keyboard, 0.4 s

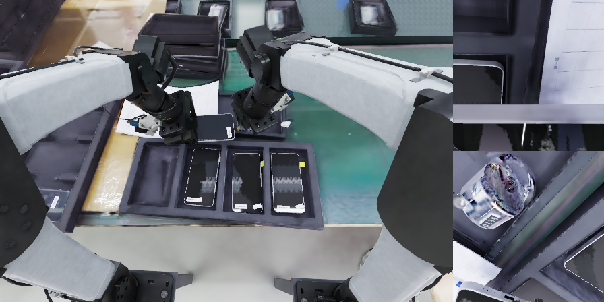R 30 450 321, -27 95 16, 49 28 -83, 11. L -100 457 321, 38 91 16, -8 -14 99, 76. Camera 551, -2 88 48, 100 3 0

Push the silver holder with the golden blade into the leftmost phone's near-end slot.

R> f1 x11 L> x16
